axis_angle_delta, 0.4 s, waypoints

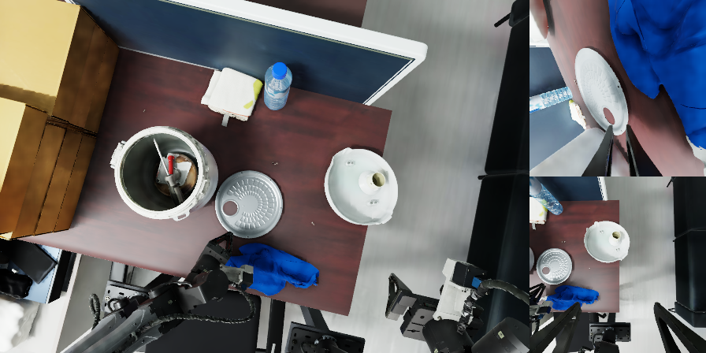R 274 -307 306, 46 1 -89, -1 -100 -2, 93. L 236 67 36, 66 -25 -71, -66 26 -70, 18. Camera 375 6 836, 6 0 -100, 22 -97 1

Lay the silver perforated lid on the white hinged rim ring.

right position: 0.0 0.0 0.0
left position: 0.1 0.0 -2.3; rotation: -0.18 -0.10 0.98 1.0; gripper: 1.8
